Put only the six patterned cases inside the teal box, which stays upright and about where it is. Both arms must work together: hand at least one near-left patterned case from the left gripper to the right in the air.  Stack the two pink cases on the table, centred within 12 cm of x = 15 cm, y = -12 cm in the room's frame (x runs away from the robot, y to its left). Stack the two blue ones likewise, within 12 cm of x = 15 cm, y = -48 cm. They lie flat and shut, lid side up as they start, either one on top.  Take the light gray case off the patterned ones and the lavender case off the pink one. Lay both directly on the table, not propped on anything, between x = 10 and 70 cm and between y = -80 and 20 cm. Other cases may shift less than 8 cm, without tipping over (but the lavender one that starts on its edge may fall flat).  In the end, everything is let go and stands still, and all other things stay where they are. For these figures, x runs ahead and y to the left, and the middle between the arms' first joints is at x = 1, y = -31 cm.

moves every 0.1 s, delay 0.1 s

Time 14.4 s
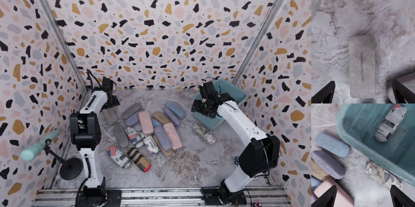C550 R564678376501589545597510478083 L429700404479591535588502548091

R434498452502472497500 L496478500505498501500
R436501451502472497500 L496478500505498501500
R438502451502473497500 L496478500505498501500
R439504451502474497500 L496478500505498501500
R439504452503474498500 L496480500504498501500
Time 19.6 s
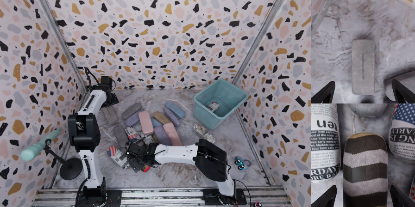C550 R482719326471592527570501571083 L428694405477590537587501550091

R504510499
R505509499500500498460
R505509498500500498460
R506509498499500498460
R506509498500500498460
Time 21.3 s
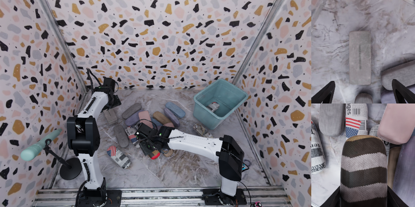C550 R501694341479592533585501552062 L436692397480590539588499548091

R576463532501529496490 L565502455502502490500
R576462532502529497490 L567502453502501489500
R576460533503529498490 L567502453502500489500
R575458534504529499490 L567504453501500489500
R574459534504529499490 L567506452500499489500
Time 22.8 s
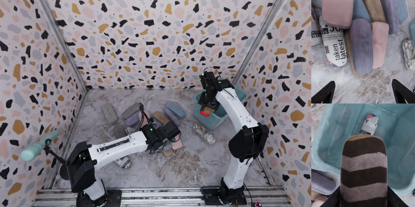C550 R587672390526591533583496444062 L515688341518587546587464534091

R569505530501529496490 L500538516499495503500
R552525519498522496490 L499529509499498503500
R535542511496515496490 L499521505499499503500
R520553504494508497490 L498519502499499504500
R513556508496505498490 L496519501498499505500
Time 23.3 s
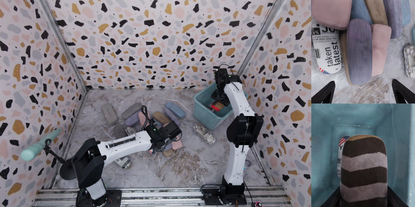C550 R608685398535591521566492426062 L516692345517586547585462537091

R513558513498504498490 L495520500498499505500
R514557515499504498490 L495520500498500505500
R514550514500504498490 L495520500498500505500
R513543512500503498490 L495520500497500505500
R509531509501502498490 L495520500497500505500
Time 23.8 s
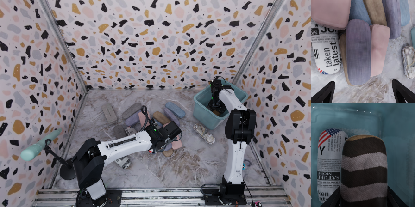C550 R611708402536592515564487424062 L517692345518586548585462537091

R508523507 L494520499497500505500
R506512503 L495520499497500505500
R505508502 L495520499497500505500
R505508501 L495520499497500505500
R505508501 L495520499497500505500
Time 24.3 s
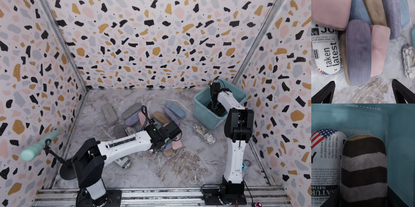C550 R612712403536592516564488424062 L516692345518586548585462537091

R504508501 L495520499497500506500
R504508500 L495518499498500505500
R504508500 L496512499498500503500
R505508500 L497506500
R504508500 L498504500
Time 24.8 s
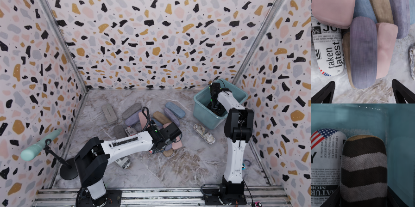C550 R612712403536592516564488424062 L515696345515588546586466538091

R504508500 L498504500
R504508500 L499504500
R504508500 L499504500
R505508500 L499504500
R504508500 L499504500
R504508500 L499504500
R504508500 L499504499
R504508500 L499504499
R504508500 L499503499
R504508500 L499503499
R504508500 L499503499
R504508500 L499503499
R504508500 L499503499
R504508500 L499503499
R504508500 L500502499
R504508500
R504508500
R504508500
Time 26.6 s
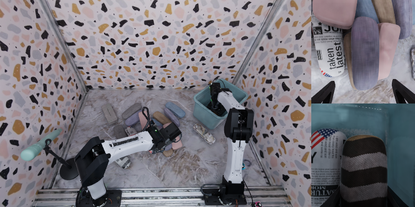C550 R612712403536592516564488424062 L515697345514588546586467539091

R505508500
R504508500 L502506504500500502495
R504508500 L504512507500500503495
R506512501499502498490 L506519512500499504500
R508517503 L508519517500499504500
R509520503498502499490 L509517520
R510524504498502499490 L510514521
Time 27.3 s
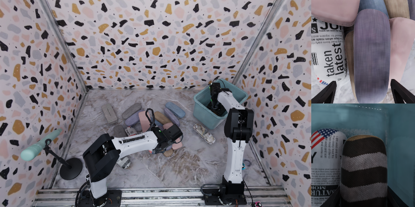C550 R612712404536592516564488424062 L516708347507591542588474541087

R510524504498502498514 L508511519504500499500
R509524501497502499513 L507510516503500499500
R508524499496502499512 L506507513503501499500
R504524499496501500500 L504506511
R501513496496501499500 L501504508
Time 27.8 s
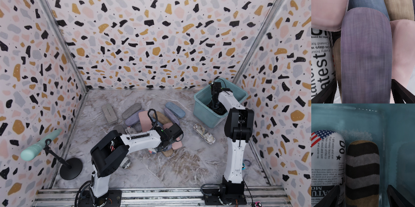C550 R614712405537591517563489423074 L518713352508590544587472540086

R499501493497501499500 L500501505
R494479489499500499500 L500500503501500500460
R490457486501499499500 L500501503501500500460
R487435481502499499500 L501500504502500500460
R484414481505499499500 L501499503502500500460
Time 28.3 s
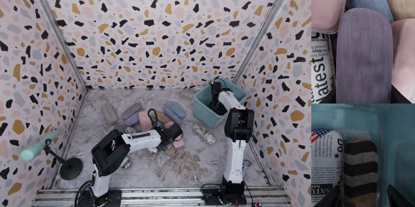C550 R613709403537592515563487424074 L518713353508590544587472540063

R481402482508498499500 L501499503501500500460
R480403479507498499500 L500499502501500500460
R466424470503493499490 L503487504
R453444464499488499490 L504474504
R434469457496481499494 L504452507
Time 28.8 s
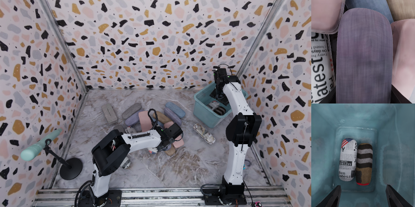C550 R603678401535589529569496428065 L518712353507590543588473540063

R424483458495476500500 L502435509
R420494458495473500500 L471450510500499502490
R421496464497472501500 L439473507498499506490
R422498467499472502500 L414492505496499508490
R422497469500472502500 L410498504496500508490
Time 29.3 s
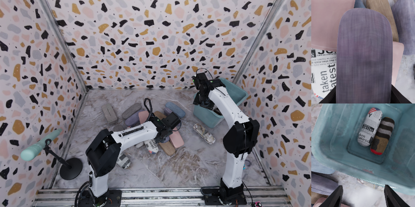C550 R570678387524592533590492457065 L505701358502591542587477545063

R422498470500472503500 L419496506497502506490
R421499469500473503500 L425494507499503504490
R422502468500473503500 L427494509499504504490
R423505468500473503500 L426496510500504504490
R424510468499473502500 L427496512500505504490
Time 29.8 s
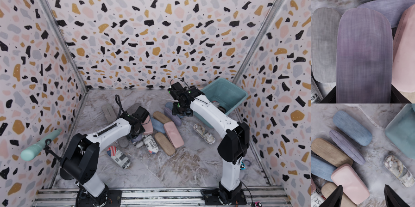C550 R537680376507592538600494494065 L468704361491594534585490552063

R424514470498473502500 L428497512500506504490
R423521471497473501500 L428497513501506504490
R421522472497473501500 L428497513501507505490
R420520472497473502500 L428497514501507505490
R420518471498473503500 L427497516501507506490
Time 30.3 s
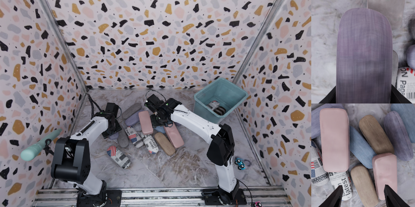C550 R506689365493594534595496530065 L434707364484595528583498555063

R422520470498473502500 L448511515501508505490
R424523469497473502500 L469522515502508504490
R443529481498480501500 L491521515504508502490
R464536491498487500500 L501519513505507500490
R484532499498494499500 L502507512506504500490
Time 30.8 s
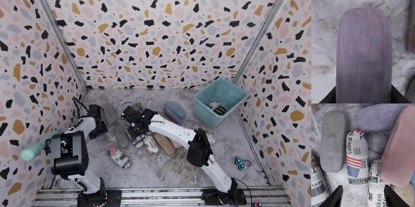C550 R478700356481594528582500558065 L419717365482595524586503551063

R491524505 L502499513506503500490
R495513504 L502494512506502500490
R498507502 L502494510505502500490
R500505501 L502495508504501499490
R501506499 L502495507503501499490
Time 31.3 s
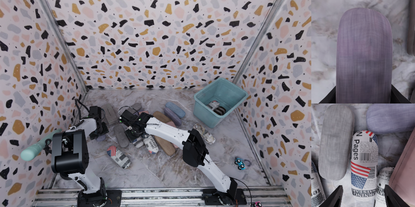C550 R476705358479594528581501559065 L419718366482594527586502550063

R502506499 L503495506503501499490
R502506499 L503495506503501499490
R502506499 L503495506503501499490
R502506499 L502495506503501499490
R502506499 L502495506503501500490
R502505499 L503495506503501500490
R502504499 L502495506503501500490
R502504499 L502495506503501500490
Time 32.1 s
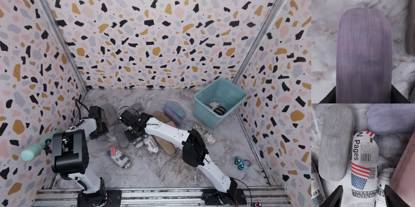C550 R475705358479594527580501559065 L419718366482595527586502550063

R502504499 L501495506503501500490
R502504499 L502495506503501500490
R502504499 L501495506503501500490
R502504499 L501495506503501500490
R502504499 L501495506503501499490
R502503499 L502495506503501499490
R502502499 L502495506503501500490
R502502499 L502495506503501500490
R502502499 L502495506503501500490
R502502499 L502495506503501500490
R502502499 L502495506503501500490
R502502499 L501495506503501500490
R502502499 L500495505
R501509501 L501496505
R500516503 L501496505
R498523506 L501496505
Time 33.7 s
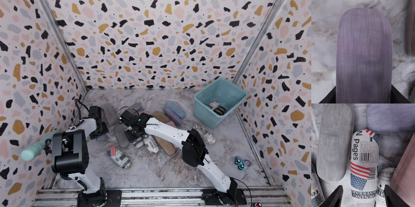C550 R476707357480594526581500559065 L419718367482594528587502550063

R495528509 L501496504
R493528511 L501496504
R491526511 L501496504
R490521510 L501496504
R493522508 L501496504
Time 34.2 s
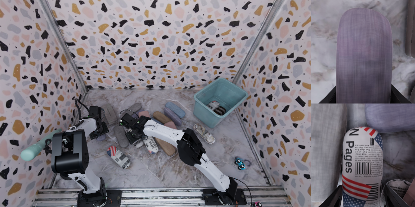C550 R474718361480594526580500559064 L419718367482594528587502550063

R496519507 L502496504
R499516505 L501496503
R501513504 L501501503
R503512503 L501506502502499499490
R503511502498501498460 L501511502
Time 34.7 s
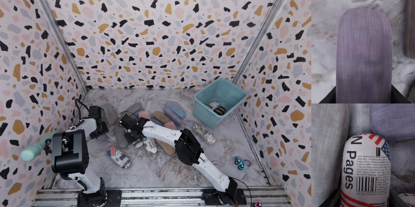C550 R472721362478594527580501560064 L419718368482594530587501550063

R504511502498501498460 L502514501
R503510502499501498460 L502515502501498499490
R503510501499501498460 L501514502
R503510501499501498460 L501509502502498500523
R503510501 L501506501501498500523
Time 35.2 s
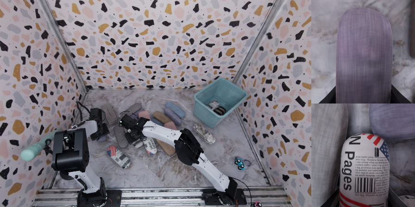C550 R472721362478594527580501560061 L419722368482593531587500550065

R507501494 L501505499500498499520
R510493486 L501504499
R518476470 L502494497
R525459455498501497490 L503483495
R540443462499507498490 L505461492
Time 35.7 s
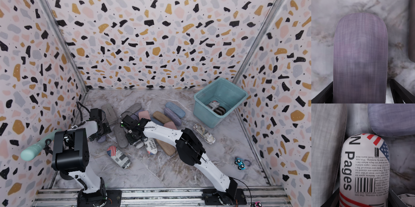C550 R477720358480595526580500560061 L419722368482593531587500550085

R545427476501511502490 L506439493
R552419505505518506490 L521440479500494499500
R559420525507522508490 L537456459497491498500
R568429537507526507490 L549480438492487496500
R573439538506527506490 L550492429489484496500
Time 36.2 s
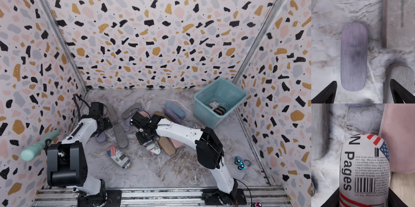C550 R497700356484595527589502545061 L431702362483592535586496551085

R572444534506526505490 L547496427488481496500
R570446530506525505490 L545494428489479497500
R570446530507525505490 L543492429491477498500
R572448530507525505490 L540492428491476499500
R574451529507526505490 L535494431491475500500
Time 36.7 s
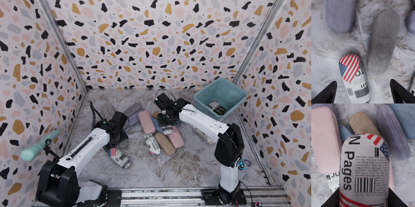C550 R526687372492594533599504512061 L455698338486596525580496560085

R575453529507526505490 L531495435492475500500
R574454530508526505490 L512507457494478501500
R572453531509526506490 L496518478497482502500
R572454532510526506490 L486522492498486502500
R571458532510526505490 L487522496498491502500
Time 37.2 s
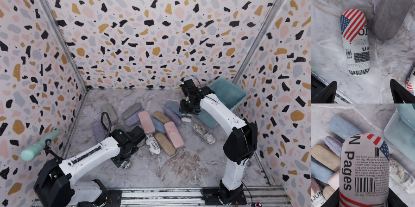C550 R558679386502593536597507477061 L463703324483597516569500573085

R571466532509526505490 L493511499499495502500
R570475532507526505490 L495506499499496502500
R569487533505527504490 L495503497499497502500
R569491533505527504490 L494502495498497503500
R564498533505525504490 L493502494498497503500
